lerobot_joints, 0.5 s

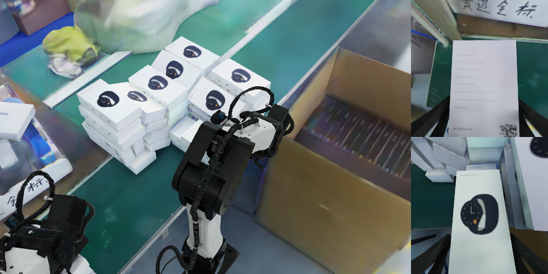R joints -83 91 55 -44 -41 -76, 146 -504 93, 67 -4 -74, -5 -100 0, 93. L joints -58 96 71 -51 -28 -60, 253 -25 118, 51 7 -86, 11 -99 -2, 94. Camera -203 -6 912, 40 -48 -78, -77 -63 -1
{"right_j1.pos": -82.8, "right_j2.pos": 90.8, "right_j3.pos": 54.6, "right_j4.pos": -44.4, "right_j5.pos": -41.0, "right_j6.pos": -76.2, "right_grip.pos": 99, "left_j1.pos": -58.0, "left_j2.pos": 96.4, "left_j3.pos": 71.2, "left_j4.pos": -50.8, "left_j5.pos": -28.1, "left_j6.pos": -60.5, "left_grip.pos": 100}

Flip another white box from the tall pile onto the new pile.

{"right_j1.pos": -82.9, "right_j2.pos": 92.2, "right_j3.pos": 54.6, "right_j4.pos": -44.3, "right_j5.pos": -41.0, "right_j6.pos": -76.2, "right_grip.pos": 74, "left_j1.pos": -57.5, "left_j2.pos": 86.6, "left_j3.pos": 71.1, "left_j4.pos": -47.7, "left_j5.pos": -28.6, "left_j6.pos": -59.6, "left_grip.pos": 100}
